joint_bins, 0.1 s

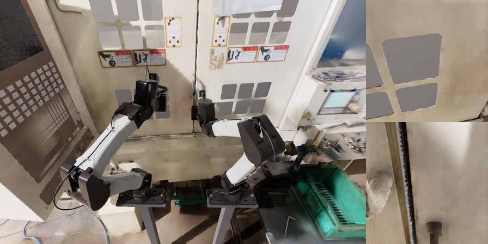R joints 27 73 36 25 20 5, 383 -65 365, 97 11 -21, 11 -99 -1, 45. L joints -25 45 59 -35 -18 -7, 274 125 482, 93 -9 -35, -10 -100 1, 45. Camera -405 5 903, 78 1 -63, 1 -100 -1

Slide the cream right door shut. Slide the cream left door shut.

134 110 122 114 134 130 124 128 128 128 128 128 128 125
